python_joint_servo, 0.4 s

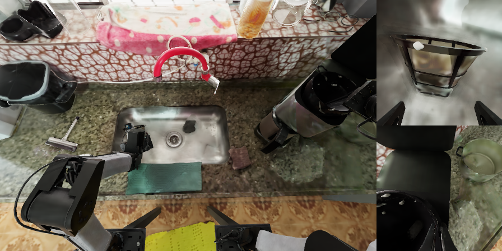R joints -33 100 115 -61 4 9, 376 -489 340, 55 -43 -71, -67 -74 -7, 8. L joints -10 120 46 15 -19 -25, 401 217 -60, 54 24 -81, 34 -94 -5, 91. Camera 172 -26 679, 39 -2 -92, -3 -100 1
right.servo_j([-0.568, 1.739, 2.007, -1.069, 0.068, 0.155])
right.gripper.move(0.008)
left.servo_j([-0.179, 2.087, 0.796, 0.262, -0.338, -0.429])
left.gripper.move(0.091)

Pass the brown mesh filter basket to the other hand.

right.servo_j([-0.567, 1.721, 1.951, -1.028, 0.071, 0.157])
right.gripper.move(0.000)
left.servo_j([-0.124, 2.255, 0.859, 0.397, -0.306, -0.392])
